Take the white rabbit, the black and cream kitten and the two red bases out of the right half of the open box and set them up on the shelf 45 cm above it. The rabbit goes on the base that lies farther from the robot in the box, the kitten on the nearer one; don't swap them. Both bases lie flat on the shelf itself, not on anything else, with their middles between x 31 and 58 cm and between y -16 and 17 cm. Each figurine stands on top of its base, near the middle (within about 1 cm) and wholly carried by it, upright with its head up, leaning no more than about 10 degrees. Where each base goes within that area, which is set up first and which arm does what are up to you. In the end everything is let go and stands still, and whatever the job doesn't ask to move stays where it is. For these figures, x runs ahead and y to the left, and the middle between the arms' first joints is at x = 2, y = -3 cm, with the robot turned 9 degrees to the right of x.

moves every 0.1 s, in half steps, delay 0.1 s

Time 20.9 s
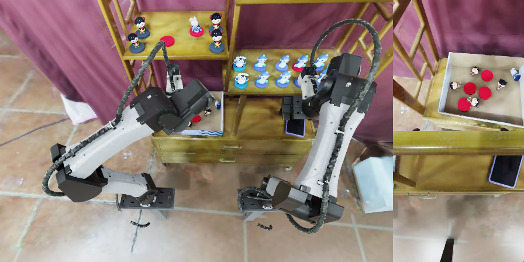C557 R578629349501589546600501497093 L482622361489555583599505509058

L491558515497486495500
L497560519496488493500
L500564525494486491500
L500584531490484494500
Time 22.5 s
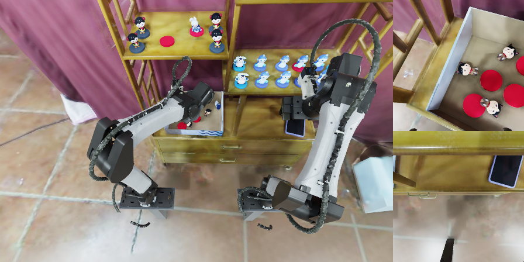C557 R578629349501589546600501497093 L479664381468573560593510536062

L505554544491492496500
L513542548497494495500
L518538553498494492500
L520552563497494495500
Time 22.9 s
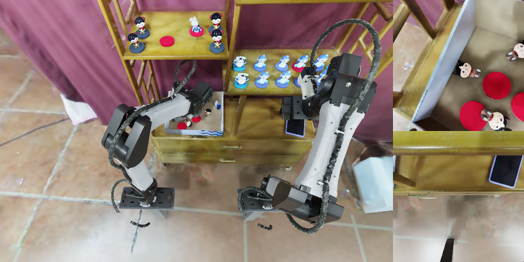C557 R578629349501589546600501497093 L479675388465577553590514540062

L513546548497494497500
L520546544499496496500
L527542549500498494500
L536550561502496491500
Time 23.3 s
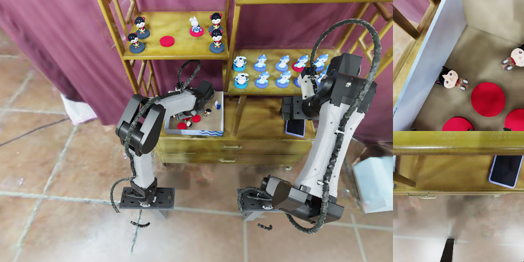C557 R578629349501589546600501497093 L481684395463579549589515542062

L527542547500496494500
L540532541504500491500
L551520536507504488500
L560516540511506485500
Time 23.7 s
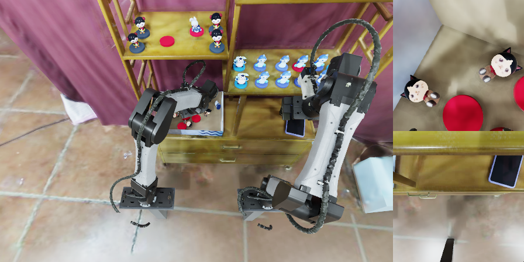C557 R578629349501589546600501497093 L486691402465580548590513542062

L557518535509506487500
L542514520506504490500
L540504512506506490500
L537496509506506490500
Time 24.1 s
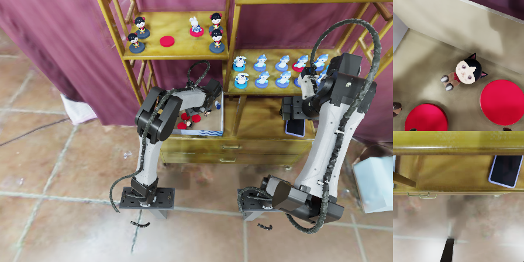C557 R578629349501589546600501497093 L493694407470580551591508540062

L537494509506506490500
L535494509504506493500
L531498508504506493500
L528500505502504493500
